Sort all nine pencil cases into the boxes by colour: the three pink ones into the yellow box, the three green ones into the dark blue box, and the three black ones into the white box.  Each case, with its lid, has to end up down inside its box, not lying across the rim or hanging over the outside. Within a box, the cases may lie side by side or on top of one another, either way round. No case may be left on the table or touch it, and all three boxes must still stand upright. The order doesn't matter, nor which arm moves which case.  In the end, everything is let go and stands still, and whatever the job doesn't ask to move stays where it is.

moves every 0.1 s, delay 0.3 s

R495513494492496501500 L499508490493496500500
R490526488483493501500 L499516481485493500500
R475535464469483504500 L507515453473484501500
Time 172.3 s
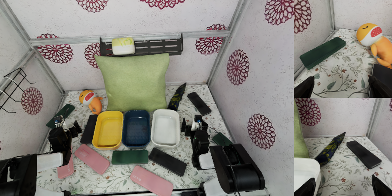C550 R557680357506516599600496494086 L380681358466536587593502536087

R463540442457474507500 L516510429465477503500
R455531426453467506500 L528498415464473502500
R450531416448462504500 L529495405463469502500
R450523414447460498500 L536499401462466494500
R451509411450457492500 L545496396464463488500
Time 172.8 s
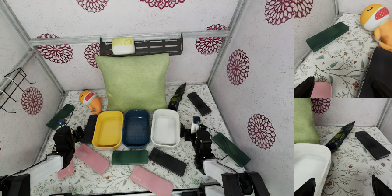C550 R553681349492534594600499509086 L388682348459553574590510543087

R453501411454455485500 L555491400470459481500
R456500412456454479500 L562490403474455476500
R460504418462456475500 L554495417480457476500
R469508428467460473500 L544500431485459477500
R477511445476469476500 L523508453491467485500
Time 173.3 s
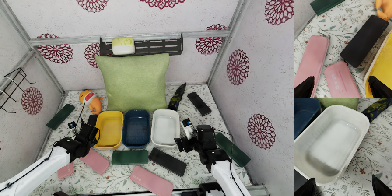C550 R540676330465571561587501549086 L411678329458579545581511557087

R481507462485476481500 L507514473496476492500
R489508479493485489500 L496513485498485498500
R492509491498491495500 L492511489498492502500
R498509496499496497500 L491507490497496504500
R501509495499498497500 L492504491497498504500
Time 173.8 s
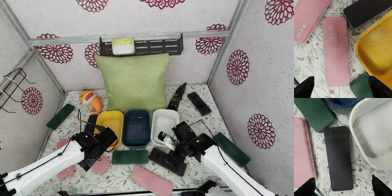C550 R525676312469593518554502584086 L429678316469592525559498581087

R502508494498498498500 L492503492497498504500
R502505495 L492503492497499504500
R502503496 L492503492496499504500
R502503496 L492503492496499505500
R502503496 L493502492497500504500
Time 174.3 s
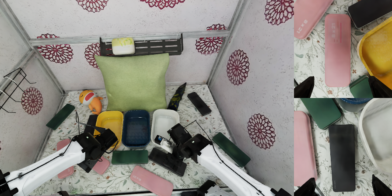C550 R524678311470594515550502587086 L428680315469592524555496584087

R502503496 L493501493497500504500
R502503496 L495500495
R502502497 L497498498
R501501497 L499498500
R501501498 L500498501
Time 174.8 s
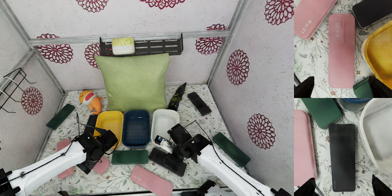C550 R524679311471594515550502587086 L427681313466592521554501584087

R501501498 L500499502
L501499502
L501499502
L501499502
L501499502
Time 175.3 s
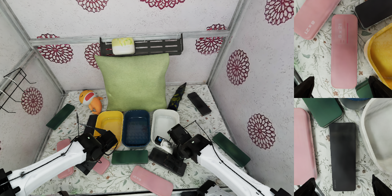C550 R524679310471595514549502587086 L426681313465592520554502584087

L501499502
L501499502
L501499502
R497499502 L501499505502500499500
R495499504500499501500 L501499508502501498500
R493501507501498502500 L503505511503501497500
R490502511503498503500 L505510512504501496500
R488517515506498504500 L506530513504501496500
R487533517508499505500 L506549512504501496500
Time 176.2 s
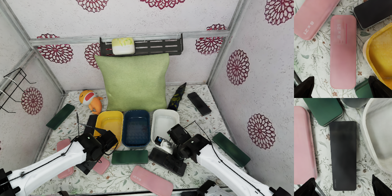C550 R524680310472595513549503587086 L427681313465591521554501584087

R490547513506499504500 L503558507502500498500
R491548512506499504500 L503556505501500498500
R492535510505499503500 L501538504501500498500
R494523507503499502500 L498524501500500499500
R494508507503499502500 L498512500
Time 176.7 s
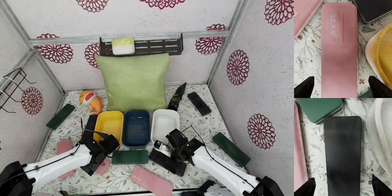C550 R524693310472595512548503588086 L427695315466591523555500584087

R495502505502499501500 L497507499499500500500
R496500503 L496505498
R497500502 L496505498
R497500502501499501493 L496504498
R497499502501499501493 L496504498
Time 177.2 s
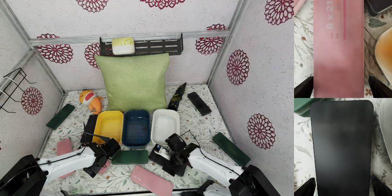C550 R524702310472595512548504588086 L427702315467592523555499584087

R497500502501499501492 L496504498
R497500502501500501495 L497504498
R497500501501500501460 L498503498499500501460
R498500500501500500460 L499502499499500501460
R500500497500500500460 L498499497498500501460
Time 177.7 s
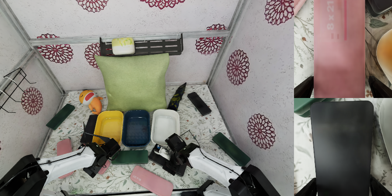C550 R524702311472595512548503588077 L426703315467592522555500584087

R501500495499500499460 L496496495497500502460
R505494487497501498460 L492480491495500504460
R508488478495501496490 L488463486493500506490
R511469476494501495490 L490442488494500505490
R512452480494502495490 L494426492497500502490
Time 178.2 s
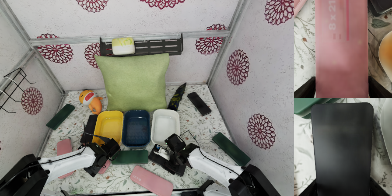C550 R523702310471595512547503588070 L426703314466591521555501584077

R507437493497503497490 L500432500500502499490
R504430499500503499490 L503444504502503498490
R503446510502507499490 L511467520503514497490
R502462519503512500490 L521480537505524495490
R505480539504526499490 L530487554506538494490
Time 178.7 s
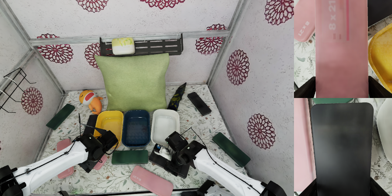C550 R523687306472596510545504589070 L426683315465591521556502583077

R508489558504538499490 L538488567506550494490
R510491572505550499490 L541489570505557495490
R509490580506556500490 L541488569504561497490
R509488582507559500490 L536490559505555498490
R510488581506561500490 L532491550505548499490
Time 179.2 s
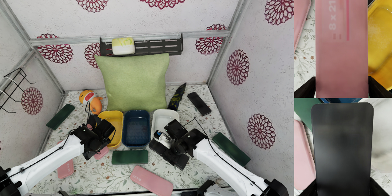C550 R523677314475596515560503580070 L430678326475592530576499565077

R511489573506558500490 L524497535506534500490
R510490566505554500490 L518501526506523499490
R509496550506543501490 L514500517506514498490
R507501538505533502490 L509500511505508498490
R508506521504521501490 L508499507503504498490
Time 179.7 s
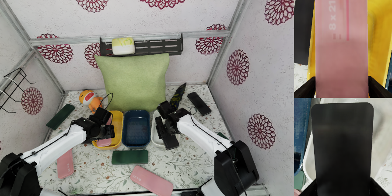C550 R521678340492596526596501527070 L436681342494594535599502513077

R507505516504514500490 L508497507503502497490
R507500512505509499490 L508495507503501496490
R508498509504506498490 L508493508504501496490
R509498506503505498490 L508493508504501496490
R509498505502504497490 L508493508504501496490
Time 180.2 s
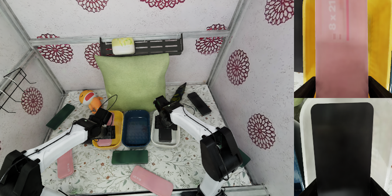C550 R519681351499596528600503491070 L436684344495593535600504502077

R509498505502504497490 L507493507504501496490
R509498505502504497490 L506494506503501497490
R509498505502504497490 L504495504502500498490
R508498504502504498490 L502495502
R506498503501503498490 L501496502
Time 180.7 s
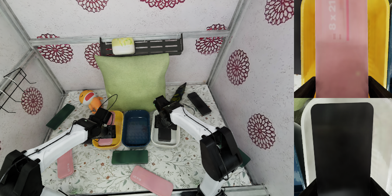C550 R518681352499596529599504490070 L437684345497593537600502502077

R503498502 L501496502
R501499502 L501496502
L501496502
L501497501
R499498501
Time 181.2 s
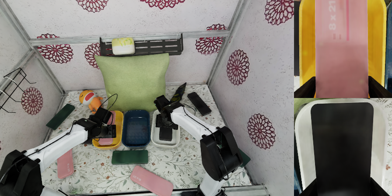C550 R520681353503595531599502486070 L438683345498593538600501501077

R499497501
R499498501
hold
hold
hold
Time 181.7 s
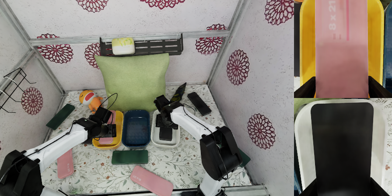C550 R520681353503595531599501486070 L438683346499592538600501501076

R498501502501498501490 L500499502
R496503505502497502490 L501499504
R495516509504497502490 L502501507501499499490
R493529511505497503490 L502504508502499499490
R495543506503498502490 L503519508502499499490
R497549503 L504532510503499498490
R497541501501498501490 L501547506
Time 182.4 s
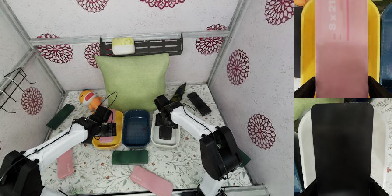C550 R520682355502594533599503486070 L439681347500592540600500501076

R497532500501498501490 L499555501499500501490
R498520499500498501490 L498548499498500501490
R498514497 L498538499499500501490
R499510495499498500517 L497526498499500501490
R500508494499498500517 L496520497498500502490
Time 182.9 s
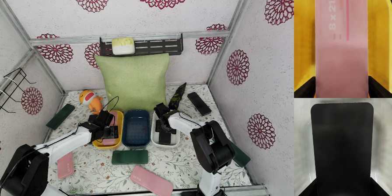C550 R520698354502595532599502486070 L439692348500591541600499502076

R500508494498498500515 L496516496498500502514
R500508493 L495515495497499502511
R502504490496498499500 L495515494497500502510
R503501487495498498500 L494516493496500503500
R505482484494498498500 L492513489494500504500
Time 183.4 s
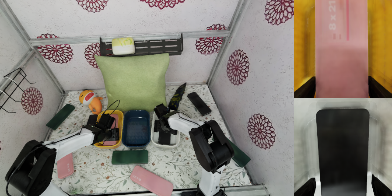C550 R520699355502595533599503487085 L439697348500591541600499502081

R505463484493498498500 L491510486493499504500
R509443499499496500500 L489492482491500505500
R514430513505494503500 L488473481491500505500
R531442532511489504500 L495455485494502503500
R543460546515485504500 L501445488497505501500
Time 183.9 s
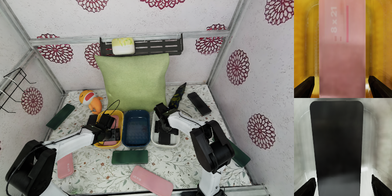C550 R521695353505596527599499487085 L439698347500592539600500502086

R554481551515480502500 L516463477497517499500
R556489556516476502500 L528483465495528499500
R553492559516473502500 L540502447493542501500
R552495560516472502500 L546510438492551502500
R551497558516472502500 L546513432492556504500
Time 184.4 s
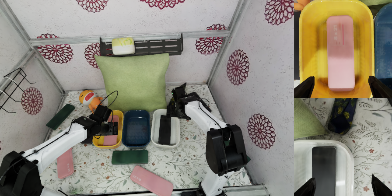C550 R540678368499591541600505492085 L441678346503591541600498496086

R550497556516472502500 L546511432493558505500
R549497555516473502500 L545510433494559505500
R547498554516474503500 L543511432495559505500
R539508547515477501500 L542509434496559505500
R530518538513480500500 L543508436496559505500
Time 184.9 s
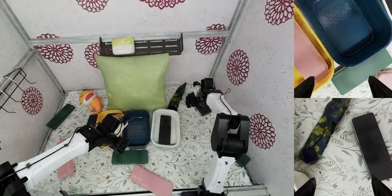C550 R570679391488584552599506513085 L460677326524593528579498438086

R513526523509485500500 L544507438497559506500
R502527516507488500500 L543510439497559506500
R493517509505491500500 L540514442498556506500
R491509506504493501500 L539516446498553505500
R490506503503494502500 L532526458499543504500
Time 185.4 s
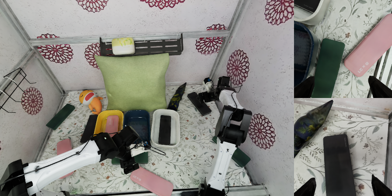C550 R590687407480578560596503529085 L479677304532595506517500401086

R490507501502495502500 L526534468500535502500
R490507500501495503500 L511538479499523502500
R490508500501495503500 L505536488499514502500
R490508500501495503500 L498529491497508503500
R490507500501496503500 L493525491496505504500
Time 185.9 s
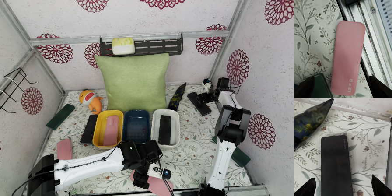C550 R590689408479576561595501532085 L494681290527596491464502407086

R491508499500496503500 L491521491496504505500
R493506500500497502500 L491519491496503505500
R495503500 L492517491496503504500
R497500501 L491517492495502505500
R498498501 L491517492495502505500
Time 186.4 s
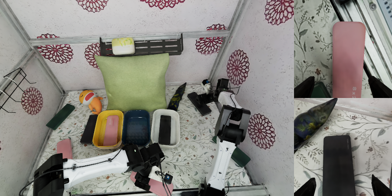C550 R589691408476576561594502535085 L496687289527596491455504411086

R499498501 L491516492495502505500
R499498501 L492515492496502504500
R499498501 L494510494497502503500
L498504497
hold
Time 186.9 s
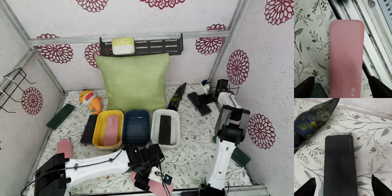C550 R588691408474575560593503536085 L495689288525596489454501411086

R501498500
R502498500
R502498500
R501498500
R499498499501499500500 L505504502501499498500
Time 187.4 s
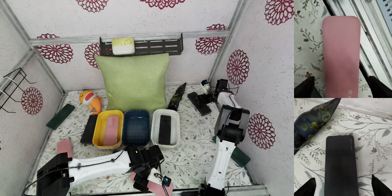C550 R588691408474575560593503536085 L494691287523596486453498412086

R497498497 L509510503501499497500
R497501498502498499500 L509524504502499496500
R497503499502497499500 L507537503501499497500
R498512503504497498500 L501535501500499500500
R499523505505498498500 L500524500500499500500
R498530501502499500500 L501509501
R497531498499499501500 L501502501501499499500
R497521498
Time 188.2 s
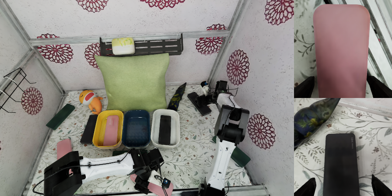C550 R588694408474575561593502538085 L494702287522596485453498412086

R497513497
R497507498
R497505499
R497504499499499501494
R497504499499499501494
